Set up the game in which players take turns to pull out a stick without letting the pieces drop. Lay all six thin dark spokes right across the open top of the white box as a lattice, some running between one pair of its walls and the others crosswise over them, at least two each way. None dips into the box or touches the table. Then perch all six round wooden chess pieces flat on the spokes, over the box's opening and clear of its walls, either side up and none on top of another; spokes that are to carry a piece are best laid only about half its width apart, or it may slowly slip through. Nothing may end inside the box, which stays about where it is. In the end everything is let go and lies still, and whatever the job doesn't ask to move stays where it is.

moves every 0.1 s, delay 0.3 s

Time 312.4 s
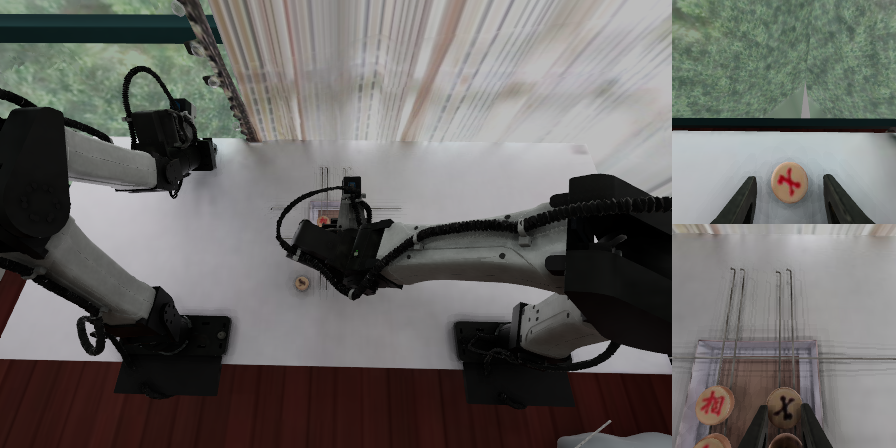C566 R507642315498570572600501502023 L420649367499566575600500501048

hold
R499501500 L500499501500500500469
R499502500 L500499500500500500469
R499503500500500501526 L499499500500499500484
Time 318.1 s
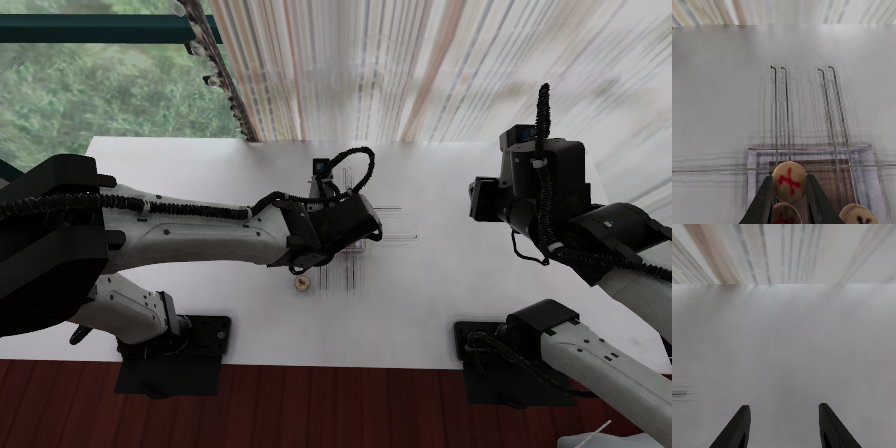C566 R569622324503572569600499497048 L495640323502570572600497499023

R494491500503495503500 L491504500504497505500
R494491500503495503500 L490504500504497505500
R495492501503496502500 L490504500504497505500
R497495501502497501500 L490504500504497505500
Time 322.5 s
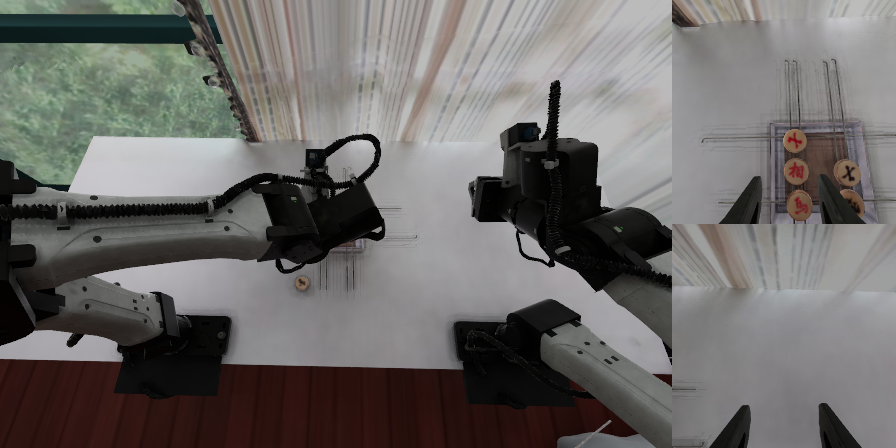C566 R568620324498570571600501503048 L491630315498578562600502501040

L492490459479498496500
L495490466483498496500
L493494462481499496500
L492498459478498496500
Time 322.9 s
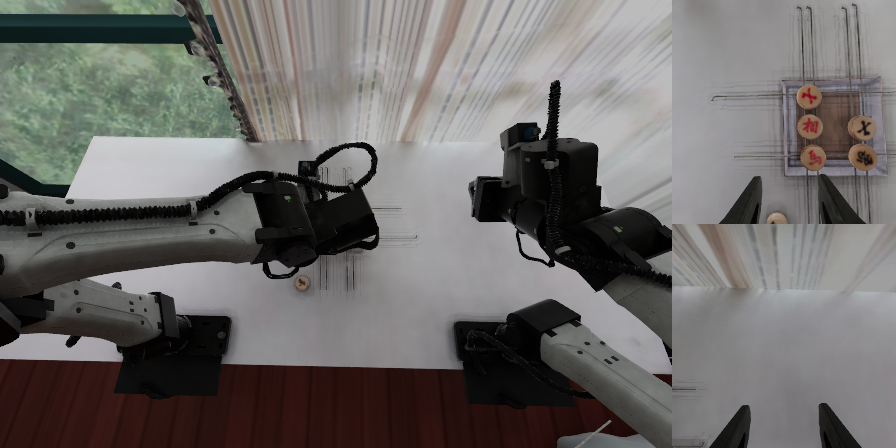C566 R568620324498570571600501503048 L488631305496588547600504501040

L492509457474499497500
L491519457472499497500
L491518468479499499500
L494522476481499499500
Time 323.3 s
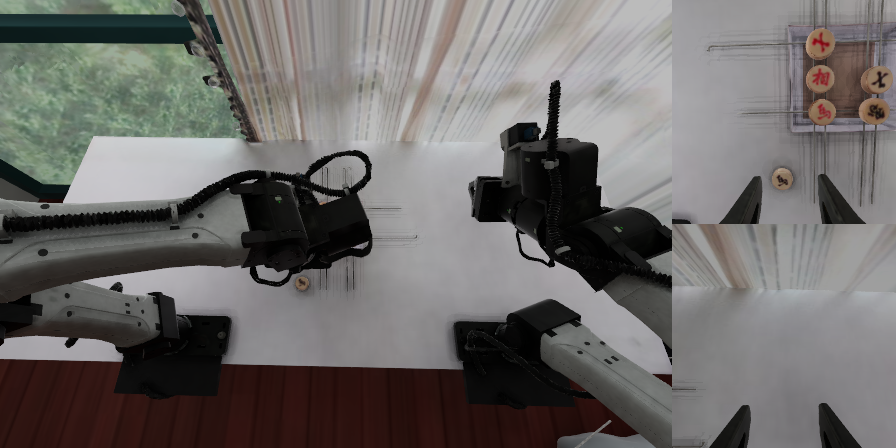C566 R568620324498570571600501503048 L486631296498595530600502501040

L499521485484499498500
L500523489486499498500
L502524492490501498500
L505521494494501497500
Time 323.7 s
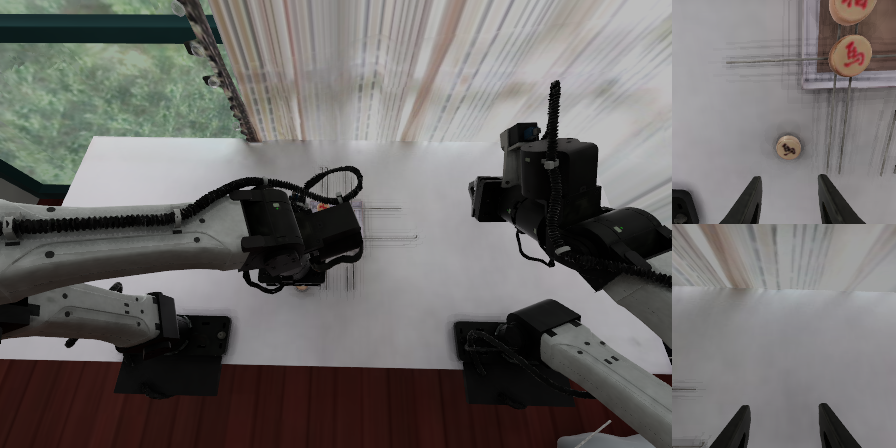C566 R568620324498570571600501503048 L484637287498599510600502501040

L506518496496501497500
L506513498497501497500
L505511498497501498500
L504511498498501498500
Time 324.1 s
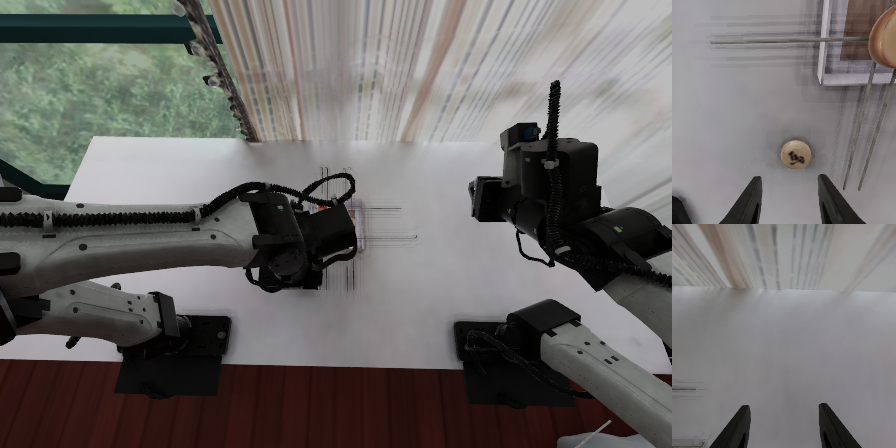C566 R568620324498570571600501503048 L482644285498600503600502502040

L503512498
L502511498
L502510498
L502510498
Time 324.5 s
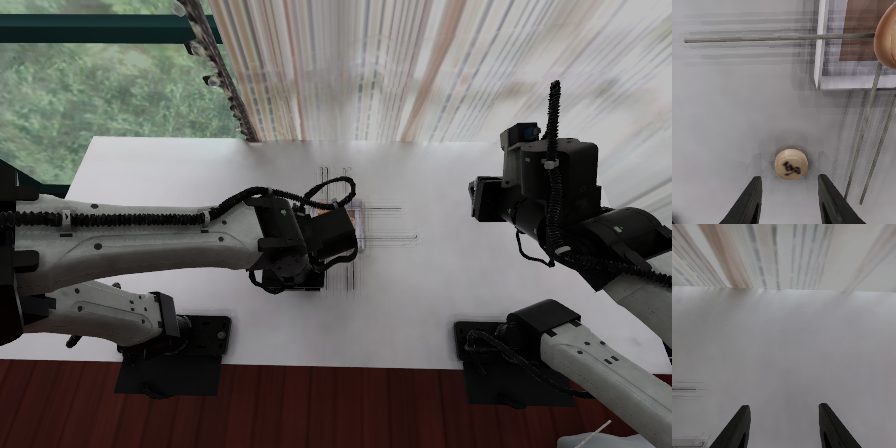C566 R568620324498570571600501503048 L483647285499600503600501502040

L502509498
L502507498
L502505498
L501504498
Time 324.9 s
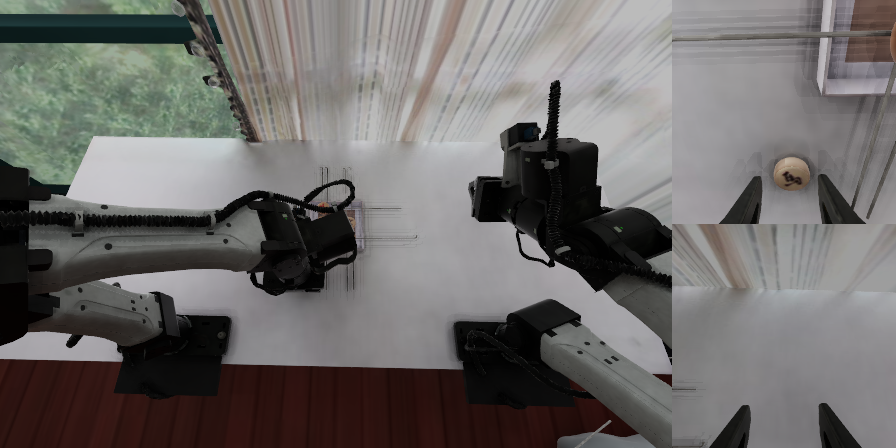C566 R568620324498570571600501503048 L483649285500600503600500502040

L500504497
L500503498
L500502498
hold
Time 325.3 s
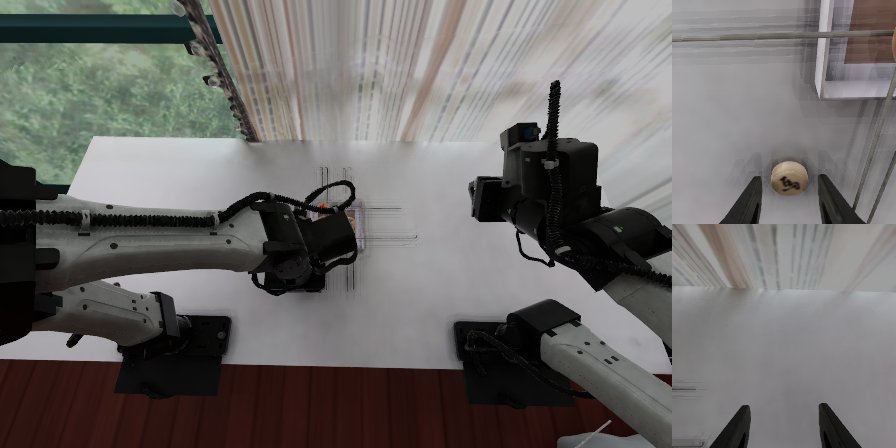C566 R568620324498570571600501503048 L484649285500600503600500502040

hold
hold
hold
L500500500500500501477
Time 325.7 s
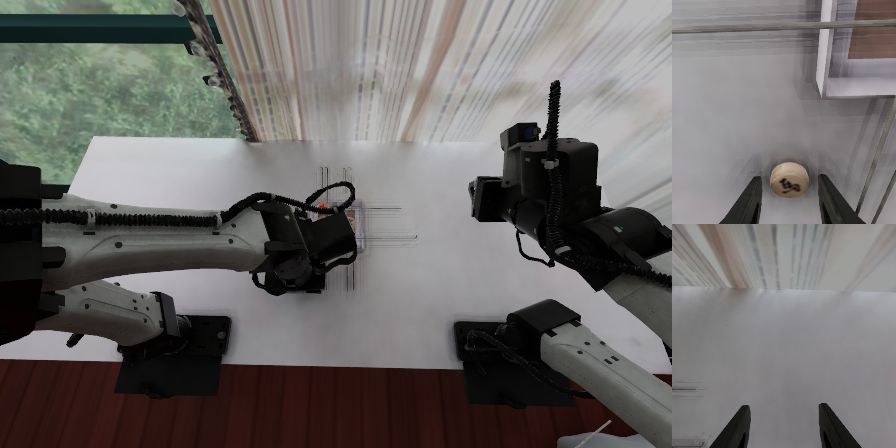C566 R568620324498570571600501503048 L484650285500600501600500501040

L500500500500500501477
L500500500500500500488
L500500500500500500494
L500500500500500500494
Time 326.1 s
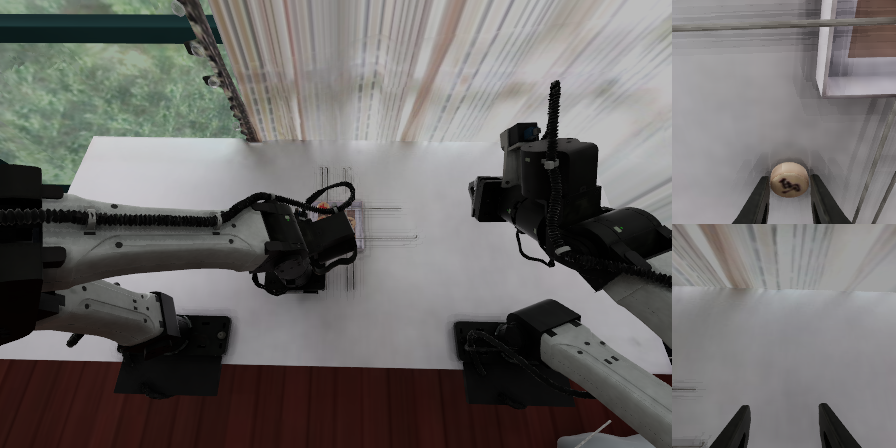C566 R568620324498570571600501503048 L484650284500600501600500501027

L500500500500500500494
L500499500500500500504
L500500500500500500490
L500491500
L500482500500500500504
L500473501
L501466501
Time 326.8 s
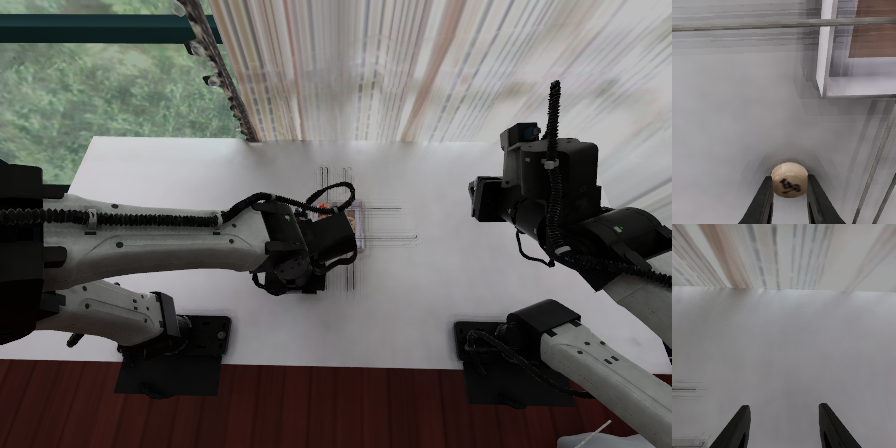C566 R568620324498570571600501503048 L484650284500600501600500501024

L505460506501500499490
L506457511
L511463522501500499504
L514472530
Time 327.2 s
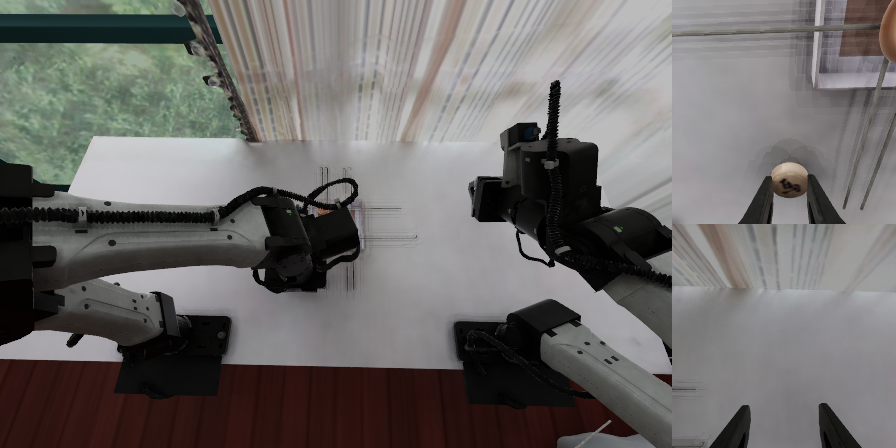C566 R568620324498570571600501503048 L484646285499600500600501501024

L513482529
L515492529499502503490
L516494530499502502490
L520493535499502501504
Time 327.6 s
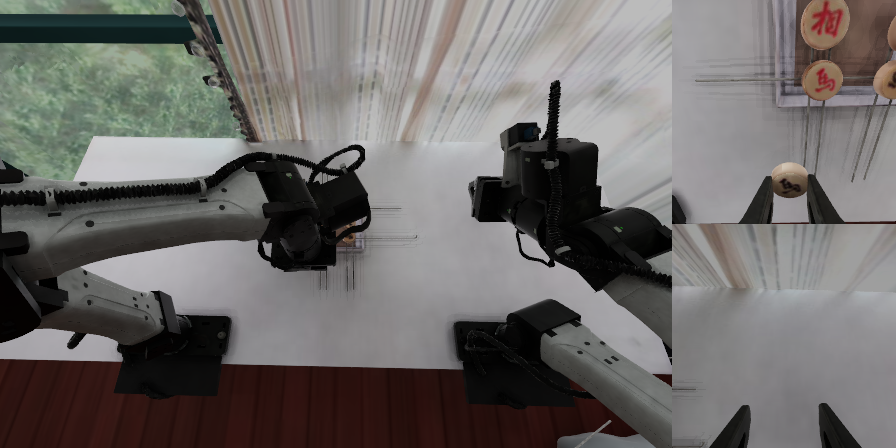C566 R568620324498570571600501503048 L490637293502600502600498503024

L515493527
L516493527
L516494527500502501490
L519494531
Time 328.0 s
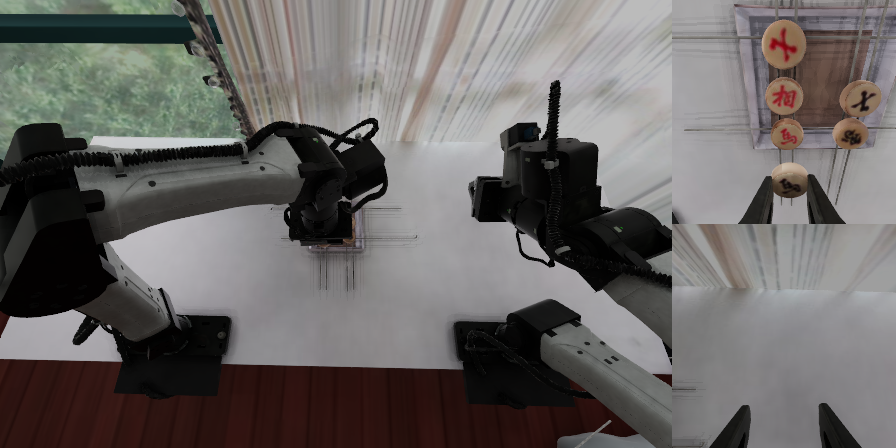C566 R568620324498570571600501503048 L496637304501600501600499503024

L518496531500501501504
L515497526
L511497521
L508500516499502501490
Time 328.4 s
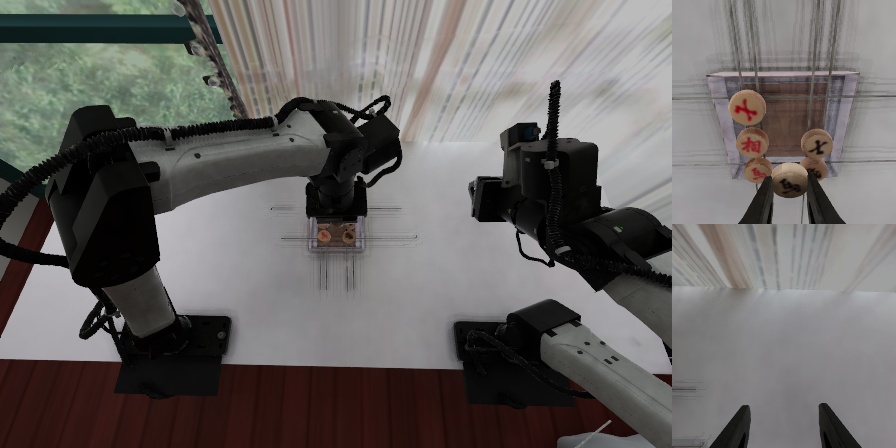C566 R568620324498570571600501503048 L502637314501600501600499503024

L505502512
L504503510499501501504
L503501507
L502501504500500501490
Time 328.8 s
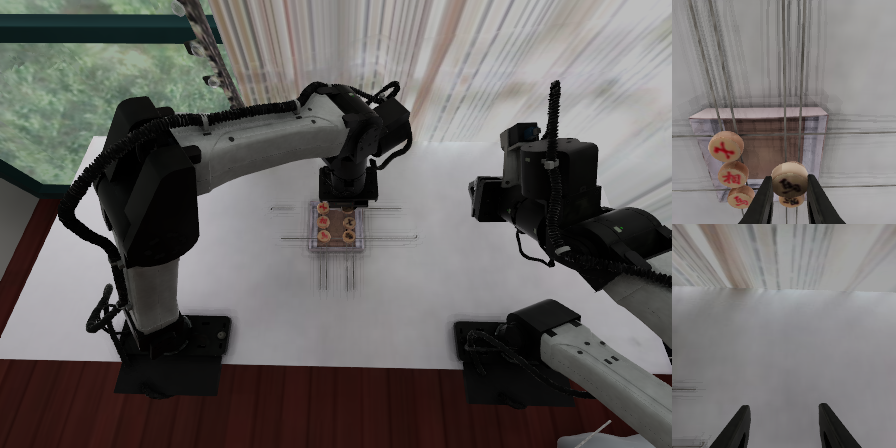C566 R568620324498570571600501503048 L507638321501600502600499502024

L502501502
L501503502500500500504
L501504501
L501506502
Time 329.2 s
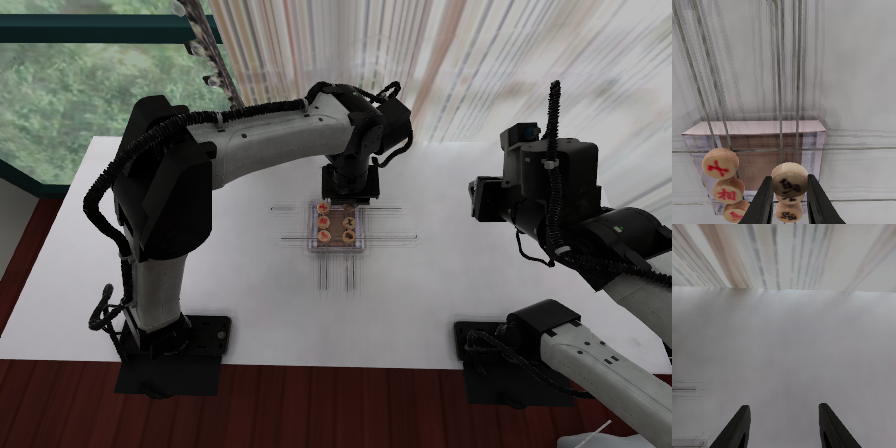C566 R568620324498570571600501503048 L507640323500600501600500502024

L501508502500500500490
L501508501
L501507501500500500504
L501505501
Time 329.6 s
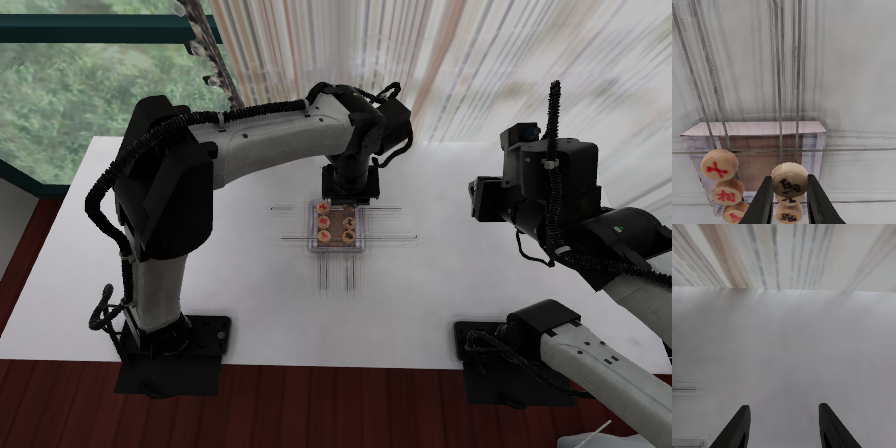C566 R568620324498570571600501503048 L507640323500600501600500502024

L501504501
L500504501500500500490
L500504501
L500503501500500500504
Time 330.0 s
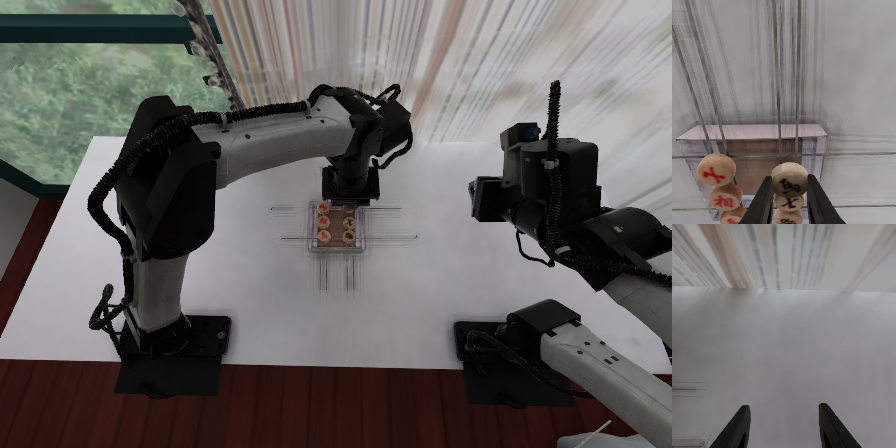C566 R568620324498570571600501503048 L507641323500600501600500502024

L500503501
hold
L500500500500500500490
hold
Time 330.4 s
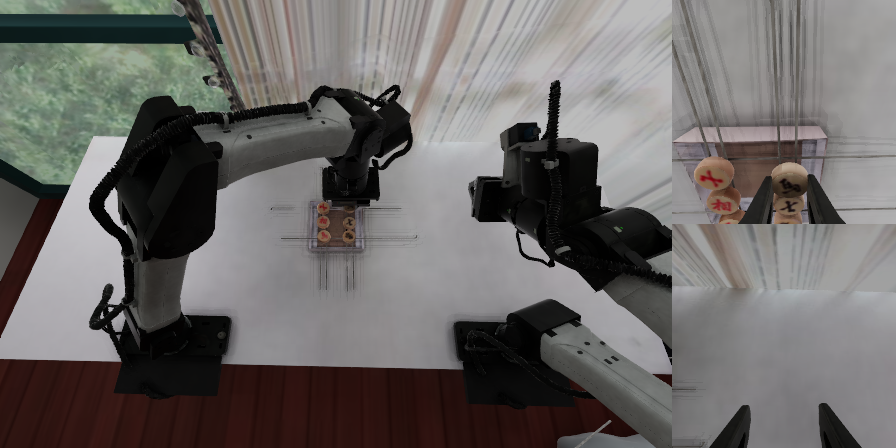C566 R568620324498570571600501503048 L508642323500600501600499502024

L500500500500500500504
L500502500
L500504500
L500503500500500500524
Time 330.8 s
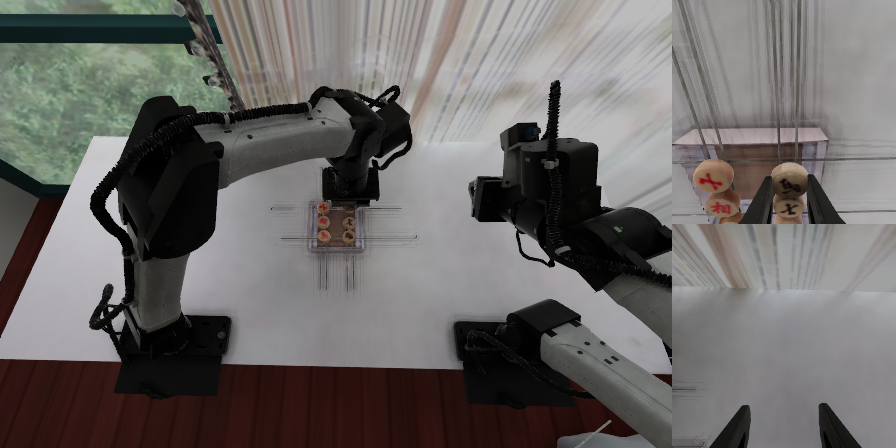C566 R568620324498570571600501503048 L507642324501600501600499502024

L500502500500500500524
L500501500500500500516
hold
hold
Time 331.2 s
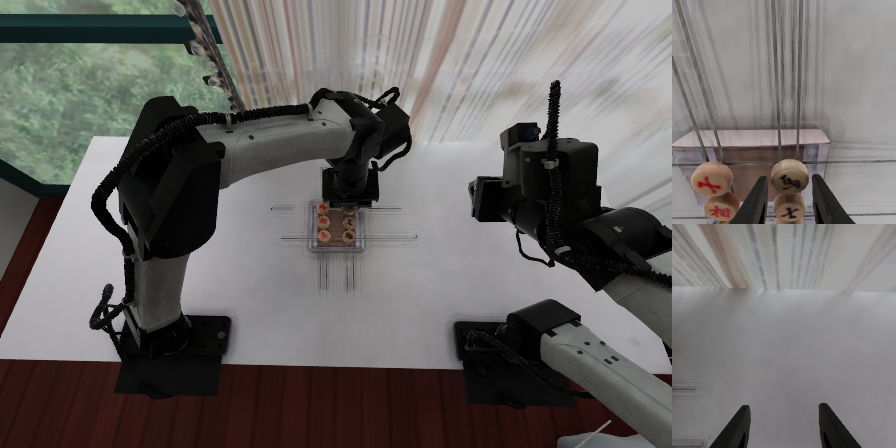C566 R568620324498570571600501503048 L507643323500600501600500502039

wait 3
L500484500
L500469500
L487458500
L473452500
L457457498
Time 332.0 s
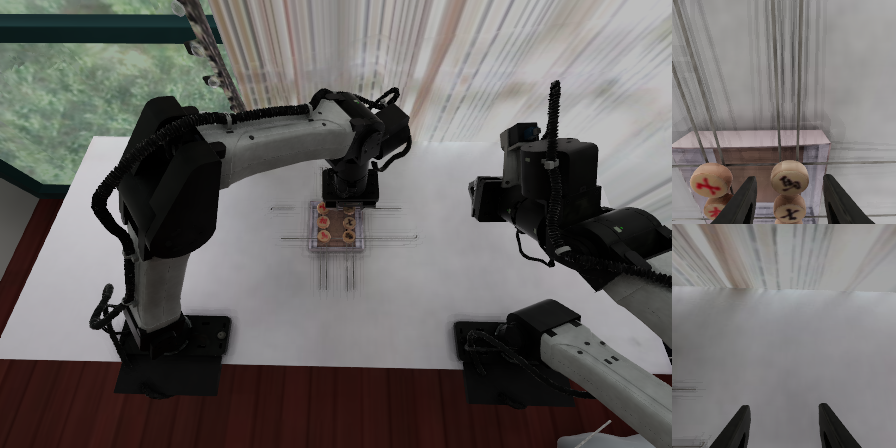C566 R568620324498570571600501503048 L507643323500600501600500502047

L451457497
L450461494
L465470493
L466475493
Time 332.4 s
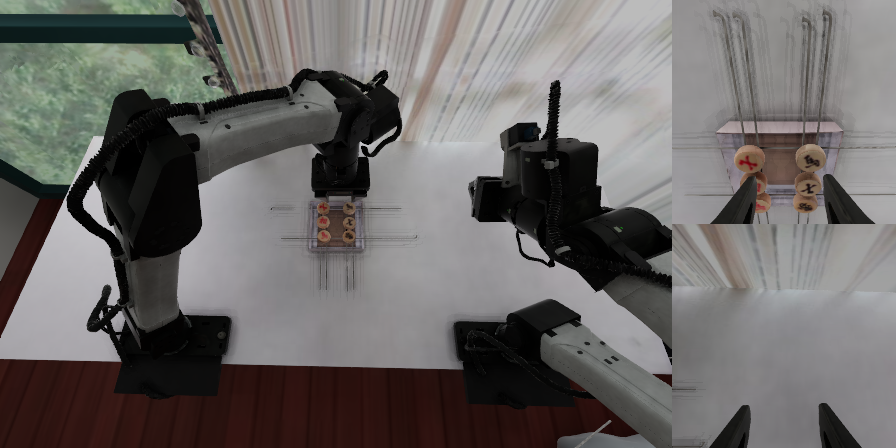C566 R568620324498570571600501503048 L500636325499600500600501503048

L463477493501503499500
L454475494
L465474496502502498500
L467474496502502498500
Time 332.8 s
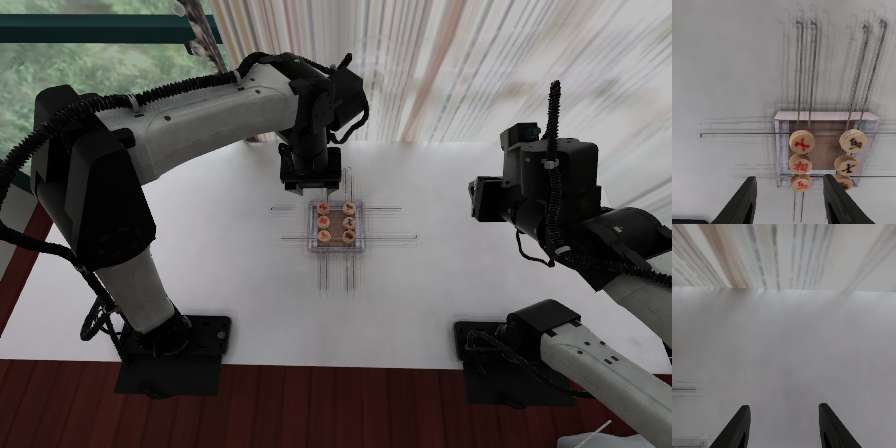C566 R568620324498570571600501503048 L489631325499600500600501503048

L466478494501503499500
L463480491
L464479493
L471479492501503499500
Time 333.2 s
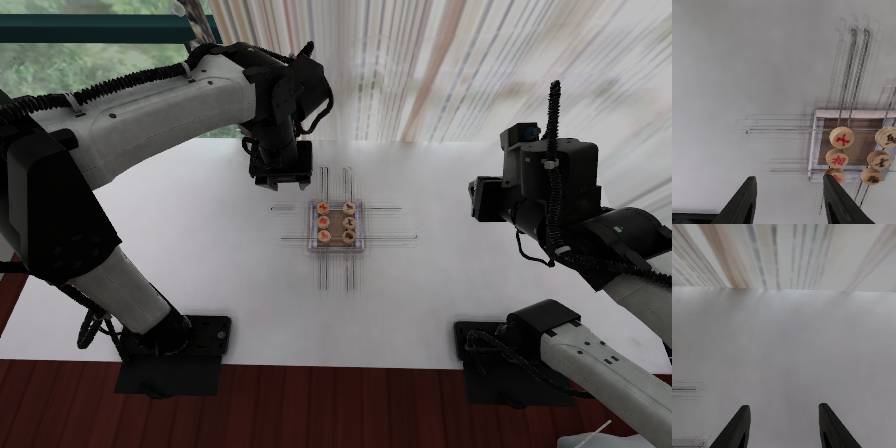C566 R568620324498570571600501503048 L478627326500600500600500504048

L476481492501503499500
L480483491501503499500
L485485491
L487485491
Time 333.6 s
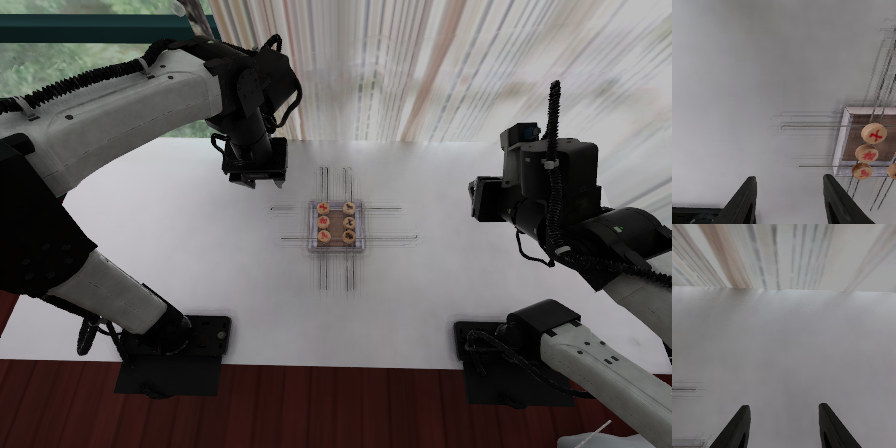C566 R568620324498570571600501503048 L468625326500600500600500504048

L488485492
L488485492
L487485492
L488485491
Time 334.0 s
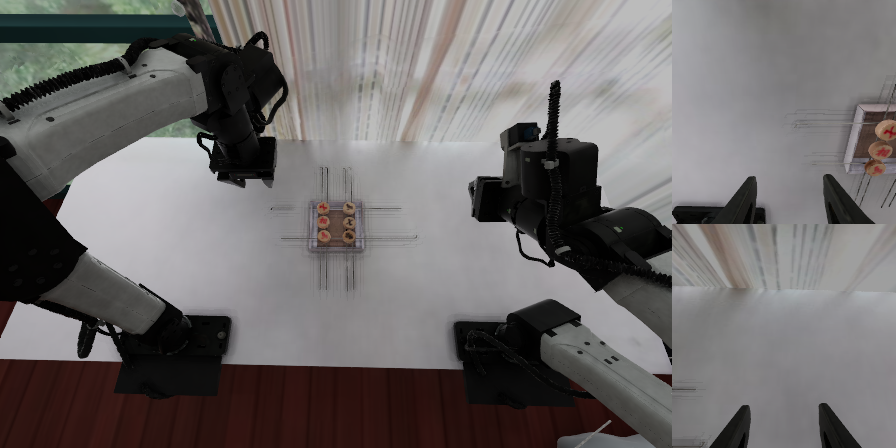C566 R568620324498570571600501503048 L463624326499600499600501502048

L489485491
L492485491
L495486491
L496487491
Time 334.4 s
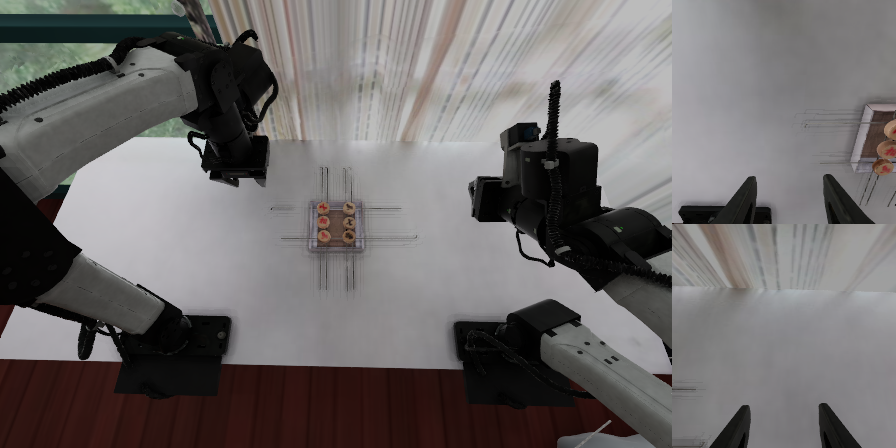C566 R568620324498570571600501503048 L460624326499600499600501502048

L497487492
L497487491
L497487492
L497488493
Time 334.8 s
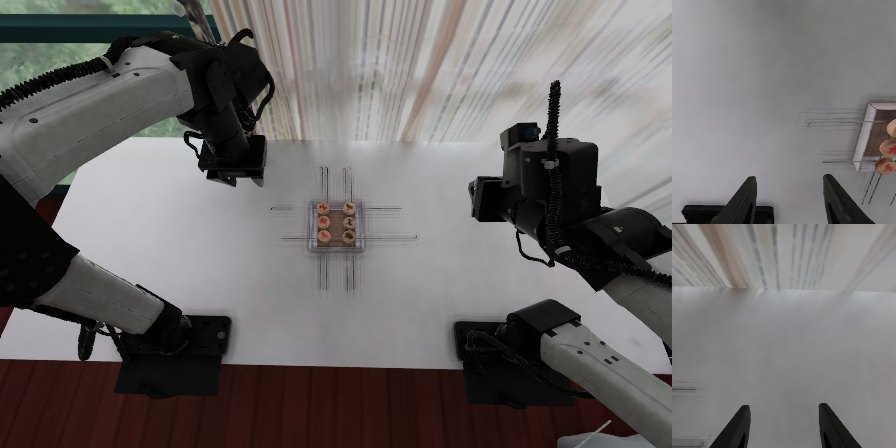C566 R568620324498570571600501503048 L459623326499600499600501501048

L498493495
L500498497
hold
hold
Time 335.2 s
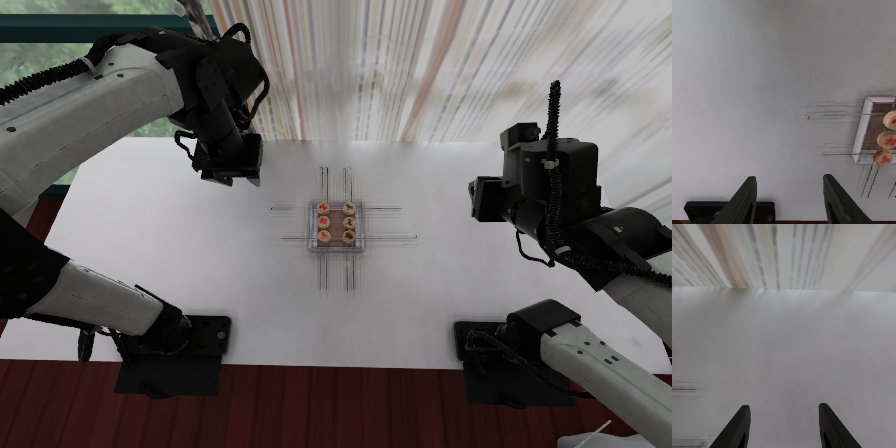C566 R568620324498570571600501503048 L458620324500600501600500501048

hold
hold
hold
hold
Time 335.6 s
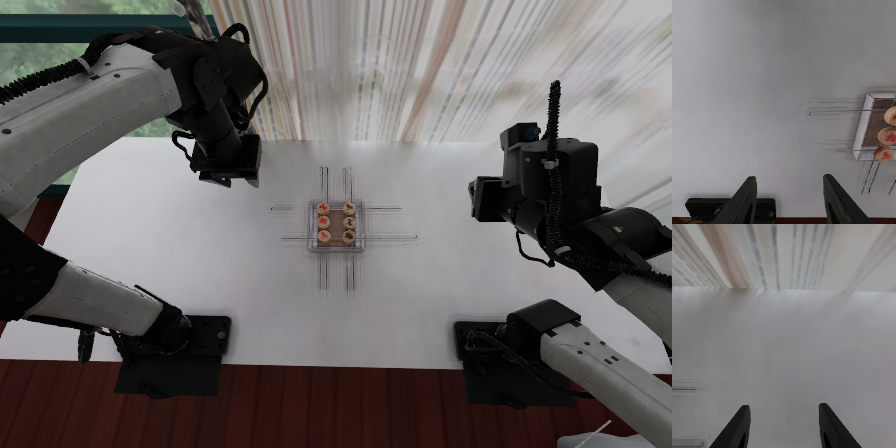C566 R568620324498570571600501503048 L458620324500600500600500501048

hold
hold
hold
hold
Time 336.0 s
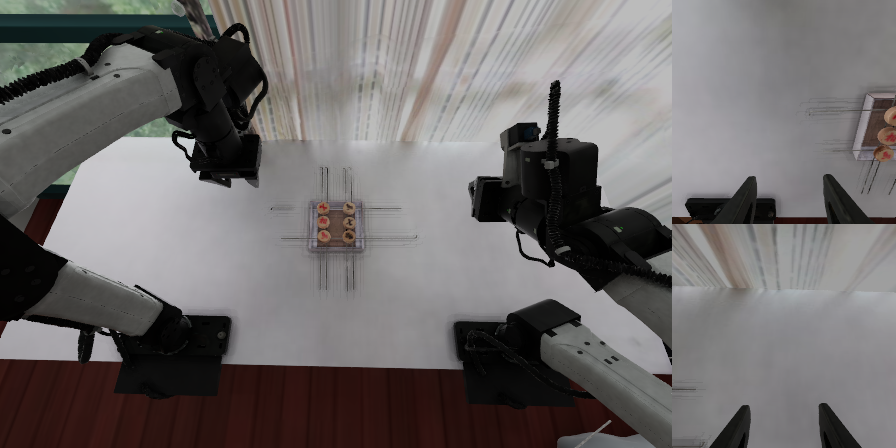C566 R568620324498570571600501503048 L458620324500600500600500501048

hold
hold
hold
hold
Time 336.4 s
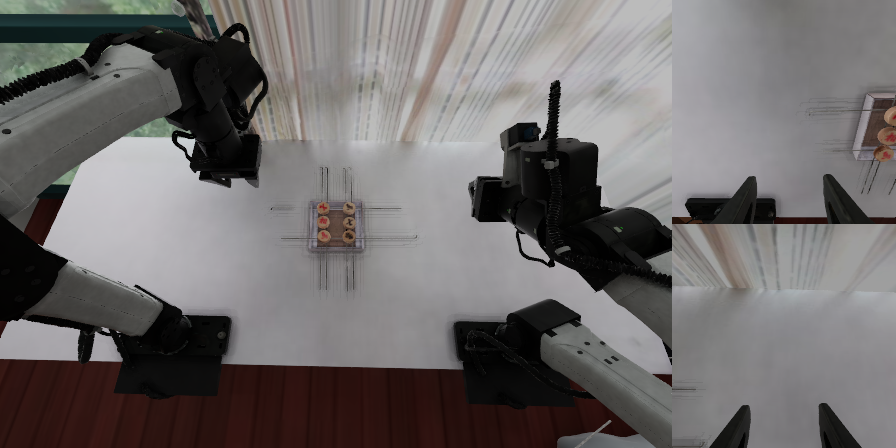C566 R568620324498570571600501503048 L458620324500600500600500501048

hold
hold
hold
hold
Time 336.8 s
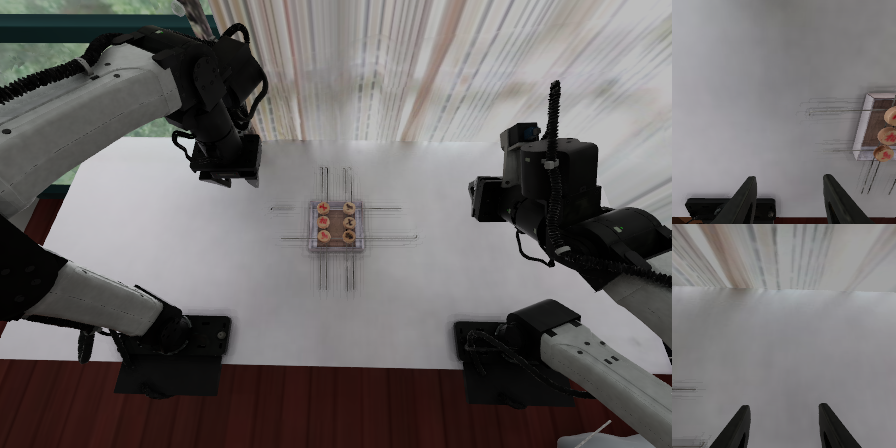C566 R568620324498570571600501503048 L458620323500600500600500501048

done
